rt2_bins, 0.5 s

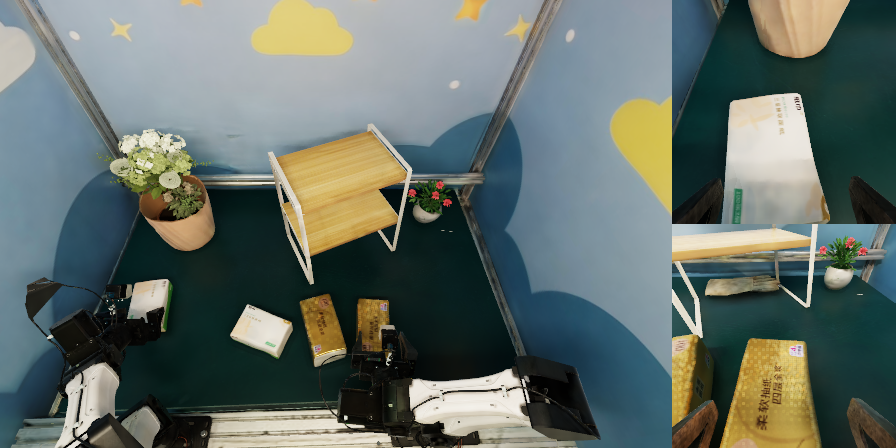R 172 -190 112, 95 -6 -29, -6 -100 1, 91. L 255 405 87, 82 0 -57, 0 -100 1, 92. Camera -96 -52 893, 62 -4 -79, -3 -100 3

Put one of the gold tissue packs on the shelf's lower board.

0 123 139 112 129 127 131 1 128 128 128 128 128 128 0
